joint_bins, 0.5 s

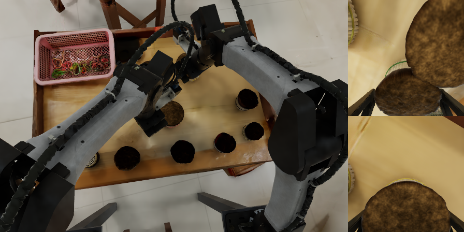R joints 15 130 100 -42 -5 -16, 484 -120 31, 28 17 -95, 54 -84 1, 91. L joints -36 121 91 -59 0 22, 325 31 38, 2 -1 -100, -85 -53 -1, 88. Camera 159 21 636, 26 -12 -96, -10 -99 10

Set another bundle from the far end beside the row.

128 128 129 127 128 128 162 139 96 112 123 130 123 243
